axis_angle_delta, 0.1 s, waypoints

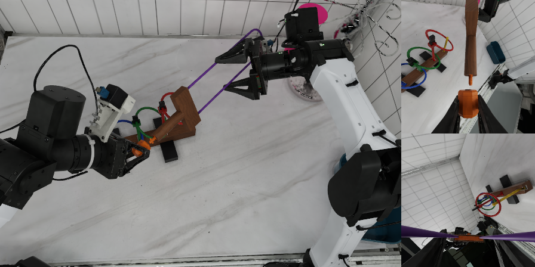R 423 -93 264, 10 91 -40, -38 -34 -86, 73. L 231 85 279, 28 -70 -65, -53 -68 50, 25. Camera 0 11 849, 42 -7 -90, -3 -100 6

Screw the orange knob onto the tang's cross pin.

right position: 0.0 0.0 0.1; rotation: -0.75 -0.31 0.58 0.5; gripper: 6.1
left position: -0.1 -0.3 0.1; rotation: -0.34 0.13 -0.93 0.5; gripper: 1.4
